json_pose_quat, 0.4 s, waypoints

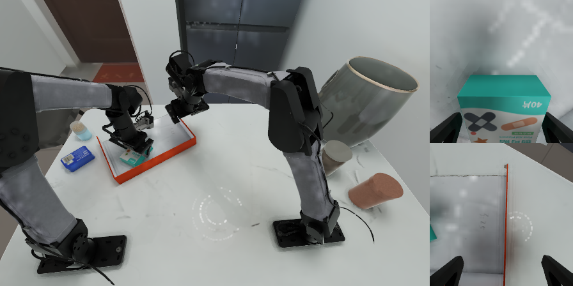R 417 49 109, 38 27 -89, 53 -85 -4, 91. L 320 232 28, -2 1 -100, -49 -87 0, 90. Camera -65 -4 568, 59 -9 -80, -9 -99 4
{"right": {"position": [0.417, 0.049, 0.109], "rotation": [0.082, -0.935, -0.262, -0.224], "gripper": 0.091}, "left": {"position": [0.320, 0.232, 0.028], "rotation": [0.004, -0.968, 0.252, 0.011], "gripper": 0.090}}

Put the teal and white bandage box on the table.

{"right": {"position": [0.421, 0.042, 0.099], "rotation": [0.059, -0.938, -0.254, -0.227], "gripper": 0.092}, "left": {"position": [0.319, 0.232, 0.021], "rotation": [0.005, -0.968, 0.252, 0.006], "gripper": 0.091}}
